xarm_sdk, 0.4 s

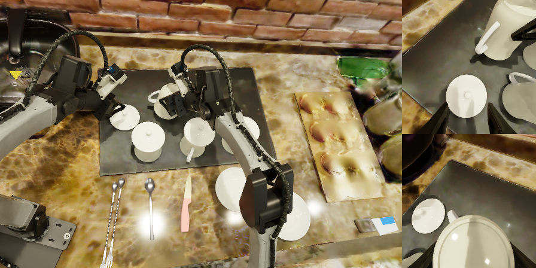R 466 82 119, 33 66 -67, 82 -55 -14, 78. L 381 229 125, 56 -42 -71, -51 -85 10, 47. Camera 1 14 862, 45 -7 -89, 25 -95 20
right.set_servo_cartesian([466.4, 81.5, 119.3, -168.5, -46.7, 47.8])
right.set_gripper_position(715)
left.set_servo_cartesian([381.0, 229.4, 125.1, 171.8, -43.8, -25.3])
left.set_gripper_position(430)

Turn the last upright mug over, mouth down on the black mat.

right.set_servo_cartesian([474.9, 87.2, 96.9, -179.1, -46.1, 58.8])
right.set_gripper_position(335)
left.set_servo_cartesian([382.1, 227.3, 65.2, 179.3, -38.8, -32.8])
left.set_gripper_position(443)
